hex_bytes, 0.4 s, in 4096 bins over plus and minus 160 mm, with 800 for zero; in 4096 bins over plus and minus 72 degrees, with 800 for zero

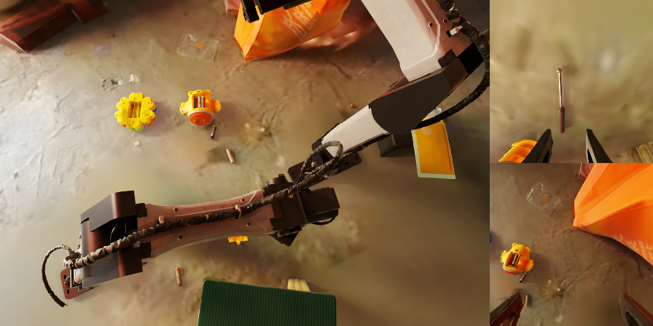R 43 397 467, -19 88 43, 91 -1 42, 93. L 66 658 70, 4 100 0, 82 -4 -57, 34. Camera 701, -1 94 33, 100 1 0

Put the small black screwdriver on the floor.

8008008008008008000007FF8007F77FF7FE809A53
